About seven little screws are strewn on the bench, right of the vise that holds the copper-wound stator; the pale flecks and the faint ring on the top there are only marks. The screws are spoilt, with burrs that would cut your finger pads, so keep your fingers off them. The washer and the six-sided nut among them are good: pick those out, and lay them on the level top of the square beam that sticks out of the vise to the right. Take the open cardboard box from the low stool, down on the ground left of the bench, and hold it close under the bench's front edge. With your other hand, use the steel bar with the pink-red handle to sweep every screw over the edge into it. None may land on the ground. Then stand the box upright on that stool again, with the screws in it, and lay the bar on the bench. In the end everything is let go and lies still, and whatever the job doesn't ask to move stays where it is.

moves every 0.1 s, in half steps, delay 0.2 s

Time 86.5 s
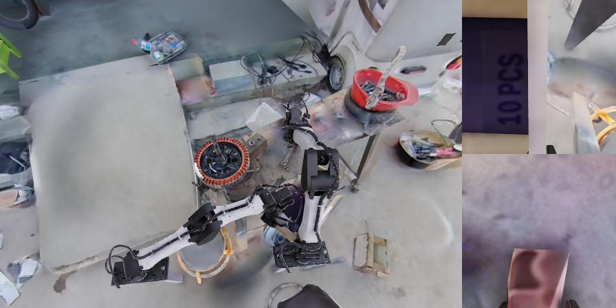C559 R578727407534583544584494447036 L551760314534593485437510423006

R474500521508498500490
R476500521508498500490
R476500521508498500490
R476500521508498500490
R477500519507498503490
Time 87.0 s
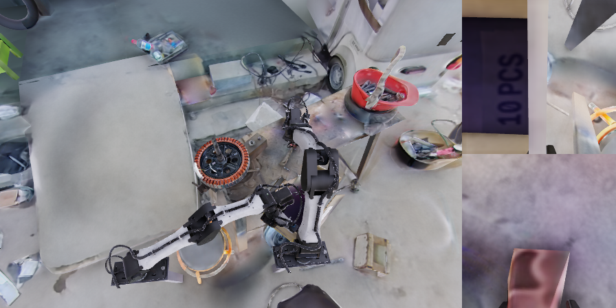C559 R578727407534583545584494447036 L551760314534593485437510423006

R479500516507498503490
R482498514
R486496511
R489496508
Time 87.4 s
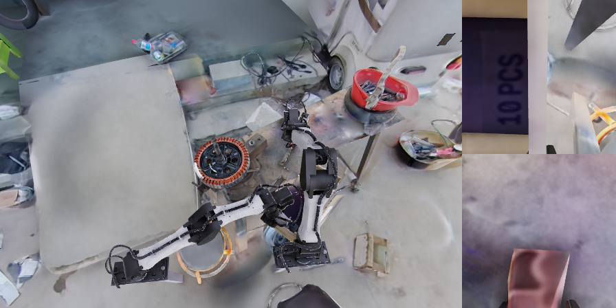C559 R576727409535582546584495446036 L551760314534593485437510423006

R491496508
R493496505
R493496505
R493496505
R495496505
R497496505
R499496504
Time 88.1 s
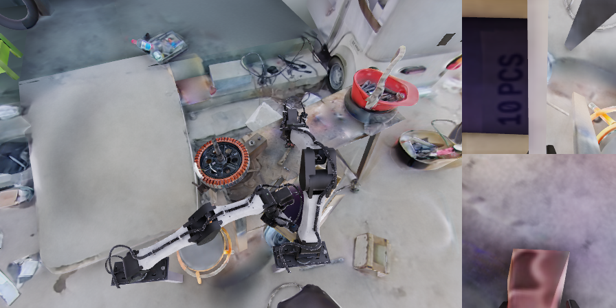C559 R575727409534581547585496447036 L551760314534593485437510423006

hold
R504498499
R506498499
R504498499
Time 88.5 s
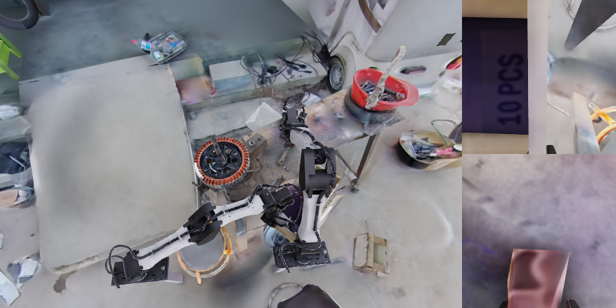C559 R574727410533582548585497447036 L551760314534593485437510423006

R504498499
R504498499
R506498499
R504498499500502498509
R504498499
R504498499
R504498499
R504498497
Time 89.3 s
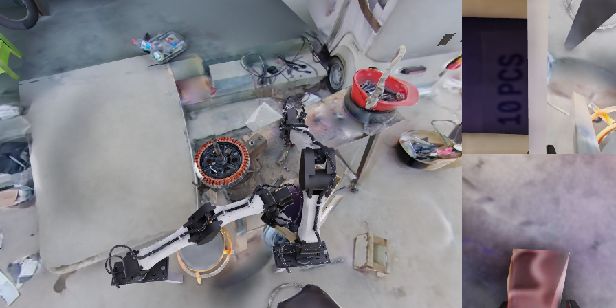C559 R574727410533582548585497447036 L551760314534593485437510423006

R508500490
R511504482
R515506473
R519508464502500498500
R522508455
R522508445
R527508438491500498500
R532508433489500496500
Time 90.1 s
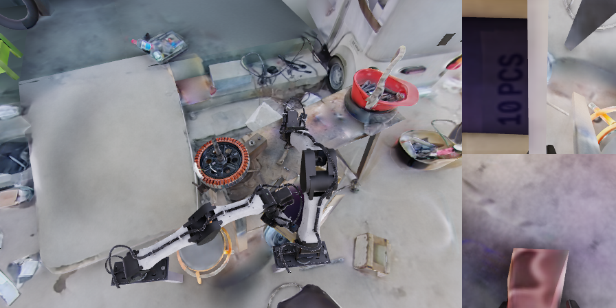C559 R574727409532579553585500447037 L551760314534593485437510423006

R533508430487500496500
R535506430487500496500
R537506430487500498500
R538506432489500498500
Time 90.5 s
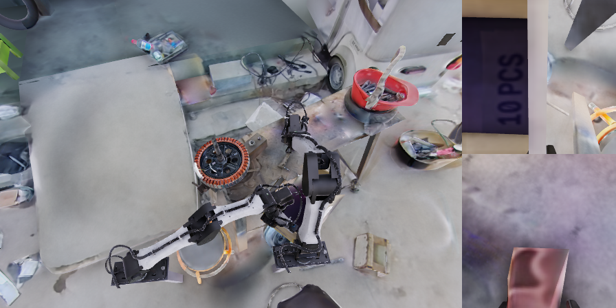C559 R576727404533579552585500447037 L551760314534593485437510423006

R536506432489500498500
R534504432489500498500
R532504433489498498500
R532504433491498498500
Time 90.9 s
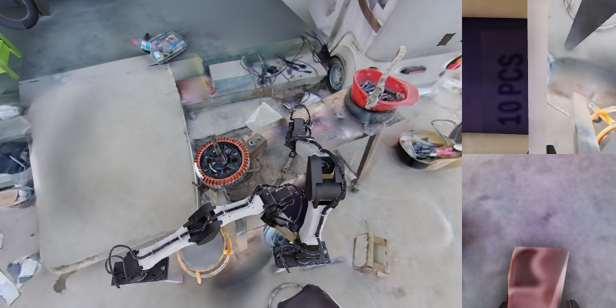C559 R579727399533579552585500447037 L551760314534593485437510423006

R532504433491498498500
R530504435491498498500
R529504437491498498500
R529502437491498498500
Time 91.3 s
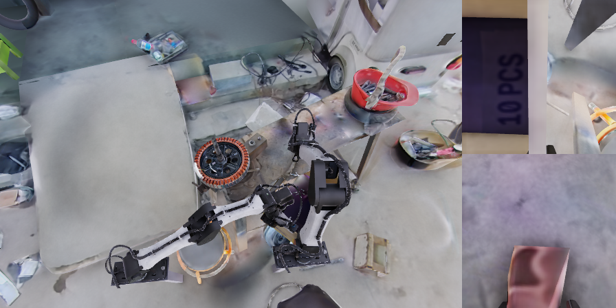C559 R583727393533579551585499447037 L551760314534593485437510423006

R529502437494498499500
R528502435494500499500
R528502435494500499500
R527502438494498499500
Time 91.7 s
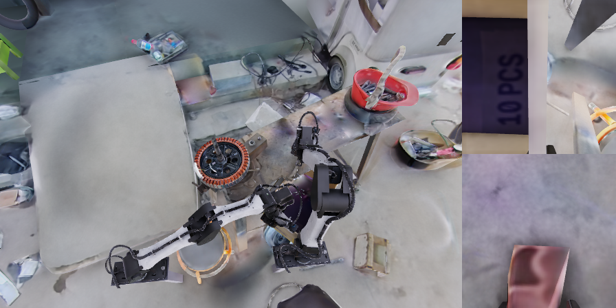C559 R586727388533579551585499447037 L551760314534593485437510423006

R527504438494498499500
R525502438494498499500
R525502440494498499500
R523502441494498499500
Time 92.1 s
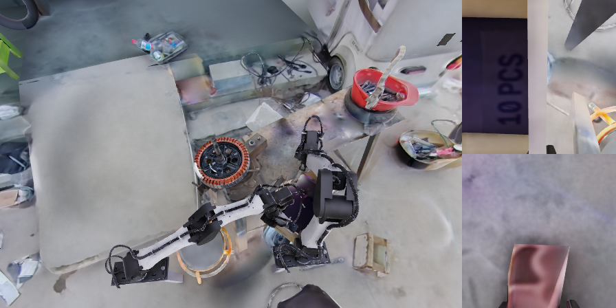C559 R589727383534579551584499446037 L551760314534593485437510423006

R517502450496498499490
R510502459
R506502468
R505502473
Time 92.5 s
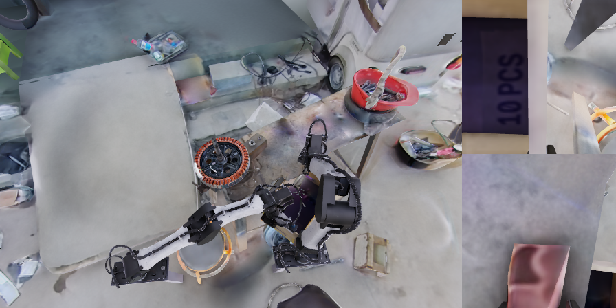C559 R591727379534580550584498446037 L551760314534593485437510423006

R505502473
R504472491
R503442514
R500444553
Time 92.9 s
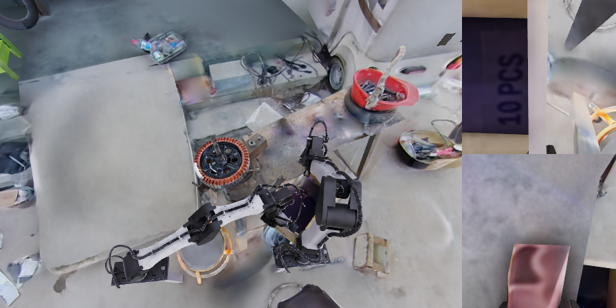C559 R592727376534580550585497447037 L551760314534593485437510423006

R500450586
R499476590
R496508584
R496514584494500501490
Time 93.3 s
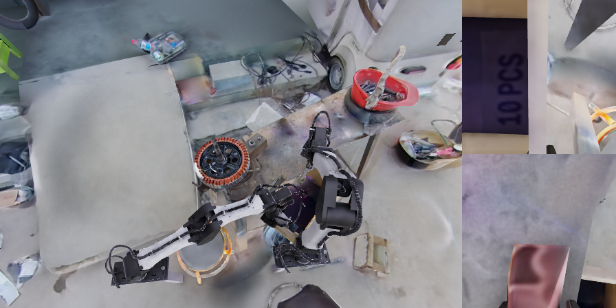C559 R593718384534579551585498447036 L551760314534593485437510423006

R496504584
R494496593
R490498587
R490502583
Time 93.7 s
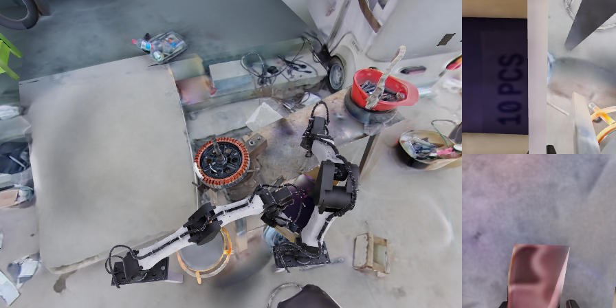C559 R594720397534581549585497447036 L551760314534593485437510423006

R487506561
R487516547
R487524539
R488526541
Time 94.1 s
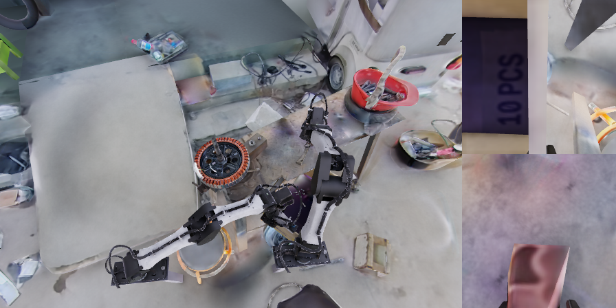C559 R595720406533580549585497447036 L551760314534593485437510423006

R488522535
R487518529
R488514525
R488516525
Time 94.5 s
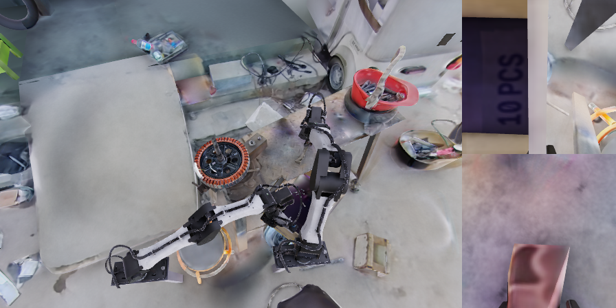C559 R595723408533582547585496448036 L551760314534593485437510423006

R488522525
R488526525
R488526525
R488524523
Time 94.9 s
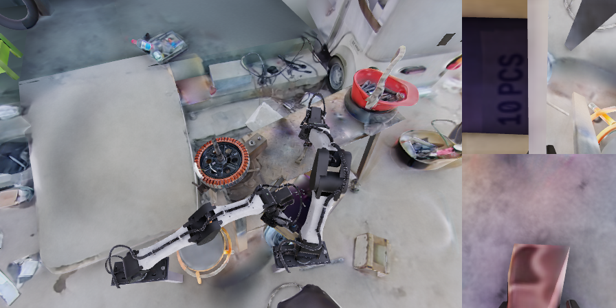C559 R595724408533582547585496448036 L551760314534593485437510423006

R488522521
R487522519
R487522519
R487522517
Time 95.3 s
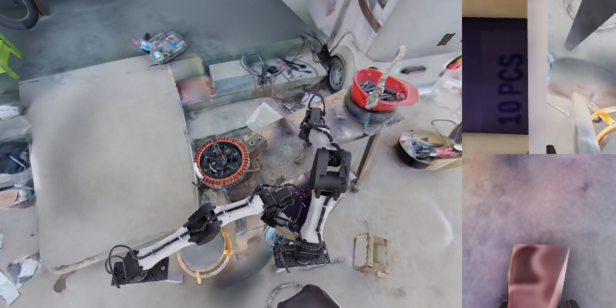C559 R595725409533581548585496448036 L551760314534593485437510423006

R489518514
R496508509
R499504506
R501504504
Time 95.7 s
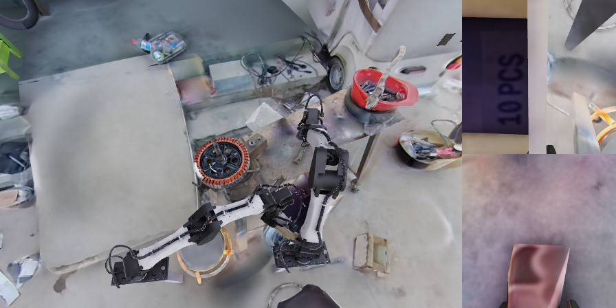C559 R593727411534580549585496447036 L551760314534593485437510423006

R501504504
R501504504
R501504504
R501504504
R501504504
R500504502
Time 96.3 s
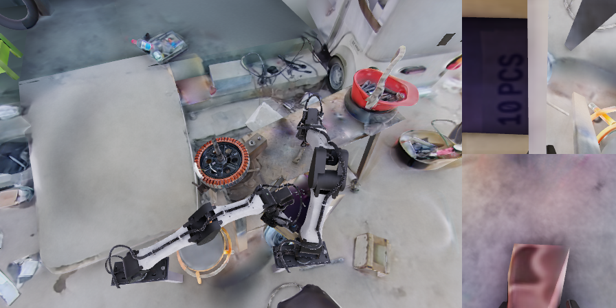C559 R593727411534580549585496447036 L551760314534593485437510423006

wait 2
R500498500
R500492500
R500494500498498500526
R500494500498498500526
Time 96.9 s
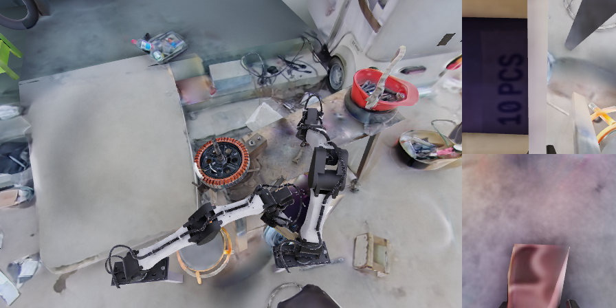C559 R593727411535580549584497446036 L551760314534593485437510423006

R500492498498498500518
R500482498
R499480496
R499480496
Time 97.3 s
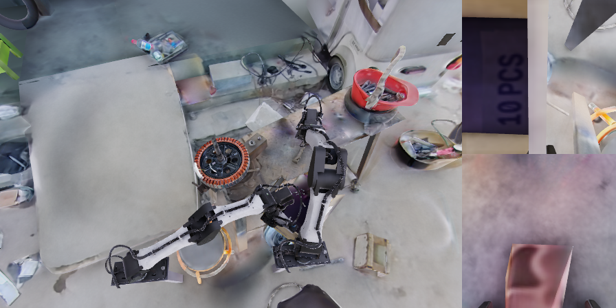C559 R593729412535580549584497446061 L551760314534593485437510423006

R499450496500498500505
R499422496498498500505
R499418494
R512414475496500501500
R523416453494504501500
R527414448494506503500
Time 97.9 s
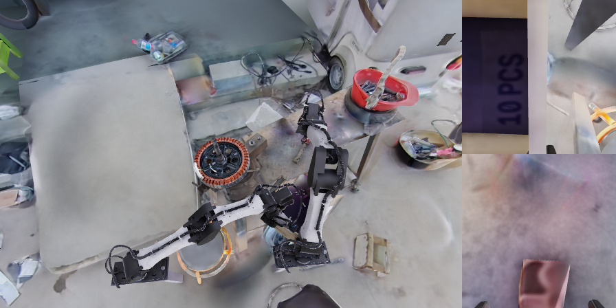C559 R594721414535580550584497446065 L551760314534593485437510423006

R549418446498510502500
R571434444501516504500
R585456435497518507500
R564472443497514505500
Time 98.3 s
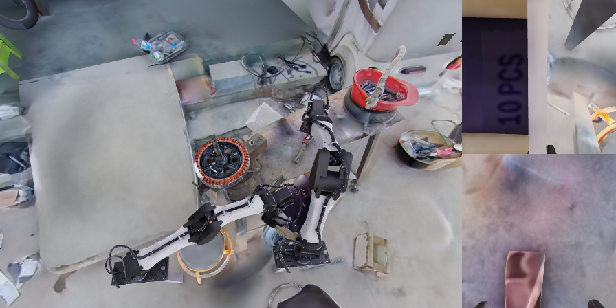C559 R599714409536581547582497443065 L551760314534593485437510423006

R558478442495514505500
R556480440495514507500
R566480432495516507500
R553478439497514507500
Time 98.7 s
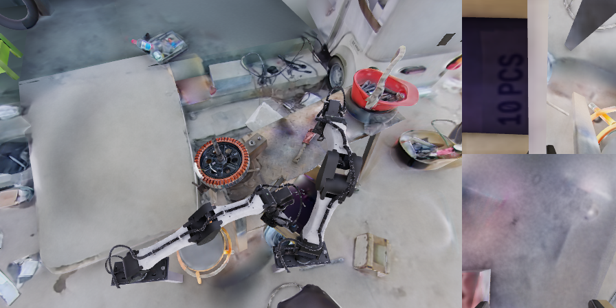C559 R610713405539582542576497435065 L551760314534593485437510423006

R557478434497514507500
R554478433495514507500
R561482427496516509500
R549482436495514507500
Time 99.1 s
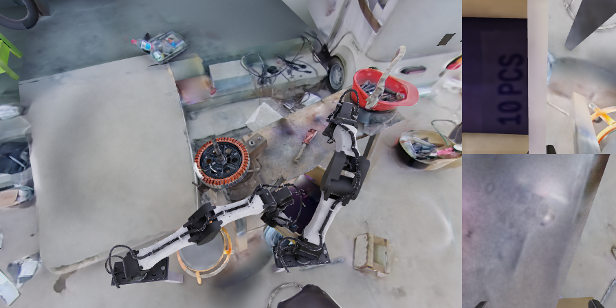C559 R621713399541583538570498429065 L551760314534593485437510423006

R548478434495514507500
R546478432495514507500
R555476424498516509500
R546474434499514506500
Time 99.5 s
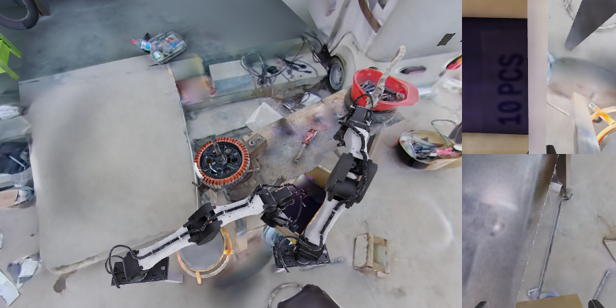C559 R631714392541585532564498423065 L551760314534593485437510423006

R546472430499514506500
R541472429499514506500
R546472420500516508500
R535472430499514506500
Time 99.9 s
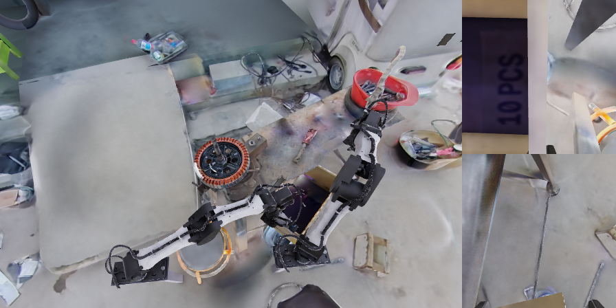C559 R640715385542586528557499418065 L551760314534593485437510423006

R535472426499514506500
R532474425500514508500
R539474415500516508500
R530474423499514506500
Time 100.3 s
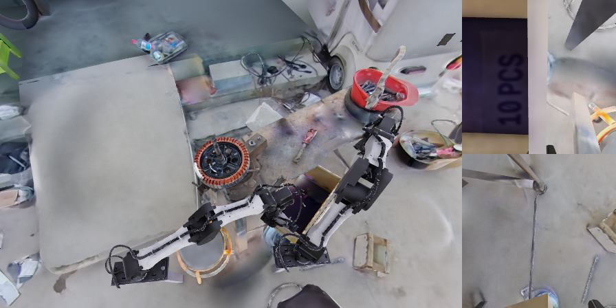C559 R650714376543587524549500413065 L551760314534593485437510423006

R528474421499514506500
R521474421500514508500
R528476411500516510500
R519476421498514509500
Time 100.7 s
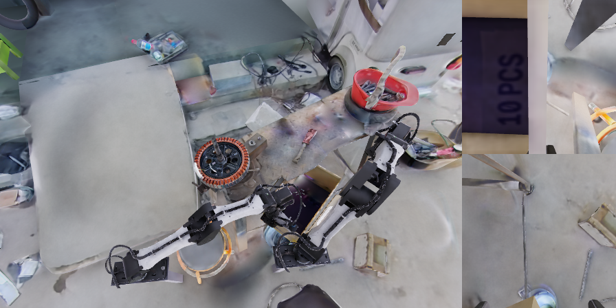C559 R658714367543588520541501409065 L551760314534593485437510423006

R519476417500514508500
R515474420500514508500
R519474411502516508500
R511474422499514506500
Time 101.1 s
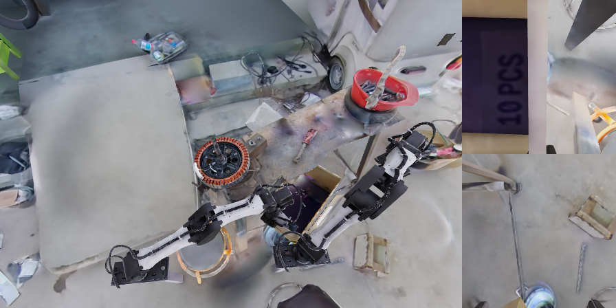C559 R665715356542590515532502405065 L551760314534593485437510423006

R511474418501514506500 L513528504503504495495
R506474417502514508500 L524556510508510488495
R508474407502518510500 L535582514513514483495
R502478416500514508500 L531586512511514486495
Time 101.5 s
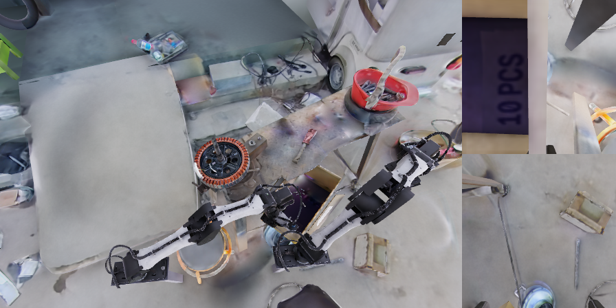C559 R671714346541590512523503403065 L552760315535593486437512423006

R498478415500514510500 L526608509512518488495
R496476417502514510500 L526614507513520485495
R498476407502518510500 L530616508517522482495
R495474420502514508500 L528590509515520483495
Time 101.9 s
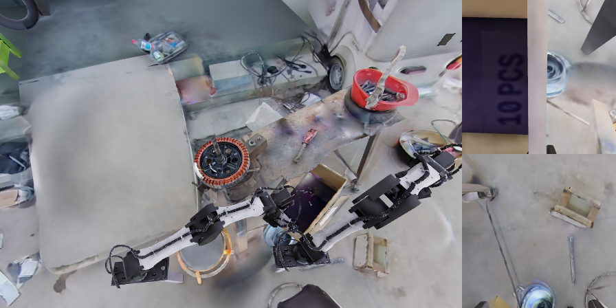C559 R676715334539592508513503401065 L556770317541590488434521428006

R492472418503514507500 L530576508517522480495
R488472419503514507500 L534564510520524478495
R488472409503518507500 L543560514523526471495
R485474421502514508500 L541546514519522474495
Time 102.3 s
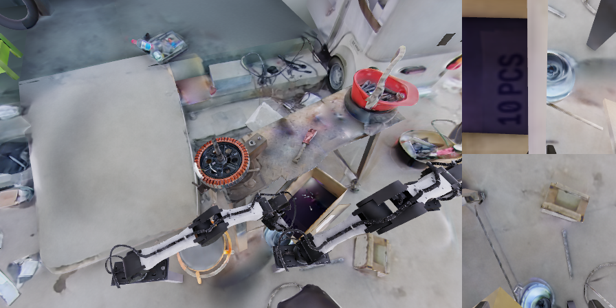C559 R679715323538592505503505400065 L556782317543590489429526435006

R481476420502514508500 L541540512521522472495
R476478419504514509500 L539534513521524472495
R478476408504518509500 L541536512523526471495
R477476421504514509500 L534538510519522474495
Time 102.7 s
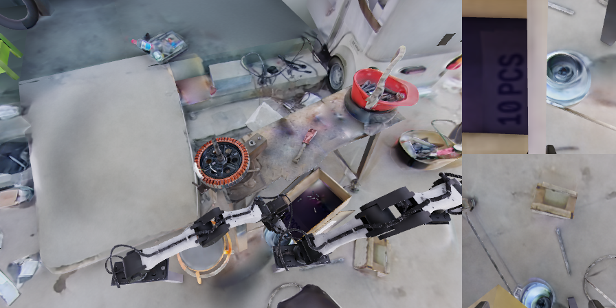C559 R682714311536593502493505400065 L560788319549587492426537444006

R471478422504514509500 L532532508520522476495
R469476424506514509500 L532520510522520475495
R469474414506518509500 L540508515525522473495
R468474427505514507500 L540502515523518473495
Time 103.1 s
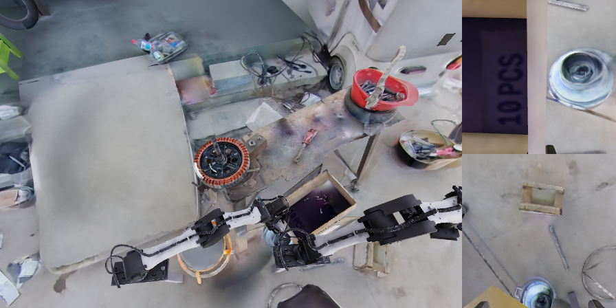C559 R683714298534594500482506402065 L562791320554584495423546455006

R465472425505514507500 L548486517525516471495
R464472428505514507500 L552470518527514470495
R460472418508518509500 L557458522528512468495
R462474432505514507500 L554460516525510471495
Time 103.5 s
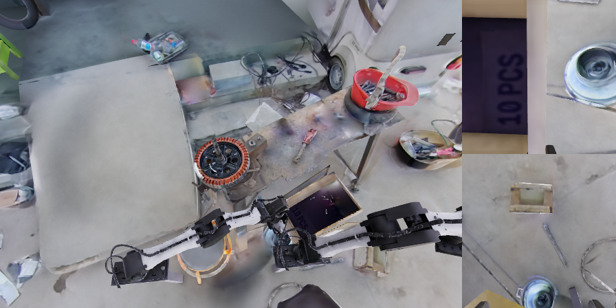C559 R683714287532595498473507404065 L565790322559581498424554464006

R462472432505514507500 L562440515524508467495
R465472433507514507500 L570418515524506465495
R464470421507516507500 L577396518525504461495
R469470435507514505500 L572396517521504461495
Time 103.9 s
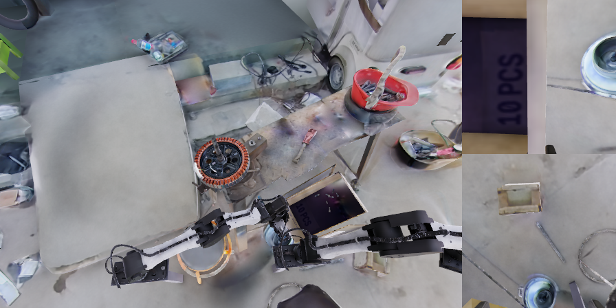C559 R681715274528596496461508408065 L568787325563578504426561473006

R472474463505506503500 L579374517521502459495
R473480495505498505500 L585352518520500455495
R475480509505494505500 L580358515518500458495
R475480509503494506500 L578360513516500458495
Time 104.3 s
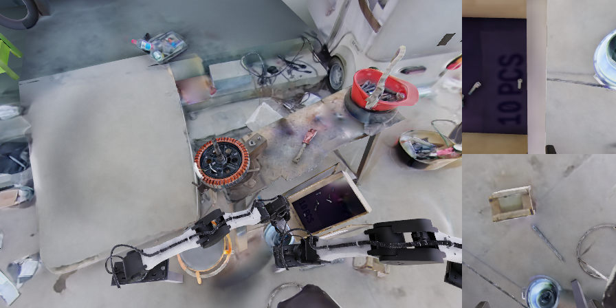C559 R680713263528596495453509412065 L570786326565575507428565476006

R477480508503494504500 L574364514515502460495
R477482508503496504500 L572366513513502461495
R481482506 L568372513513502463495
R485482505 L567374511511502463495
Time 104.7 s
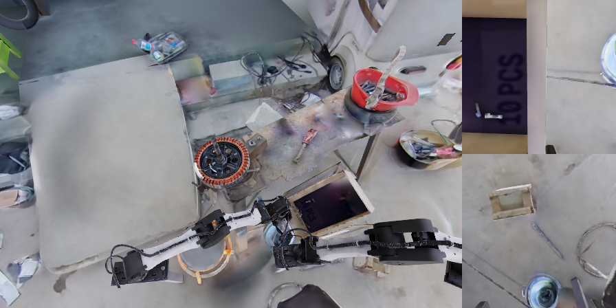C559 R679713264527596496454509412065 L571784326567574509429567477006

R491482504 L572352517514498459495
R494490501 L566366516513498463495
L561370521513496463495
R500506500 L549386523510494468495
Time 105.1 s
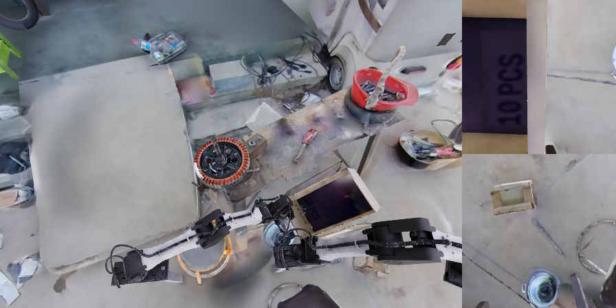C559 R678710264527596497455510411065 L576774327572569511434572480006

R500508500 L535404524505492473495
R500508500 L527412523502490477495
R500508500 L525410522500488478495
R498508500 L525400522500488478495
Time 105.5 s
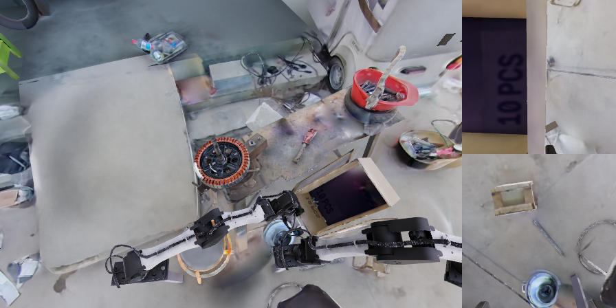C559 R678710264527596497455510411065 L582760328579560513442580484006

R498508498 L525388522499490476495
R498508500 L522382518499490476495
R498508500 L520382517500492478495
R498508498 L515386513498492480495
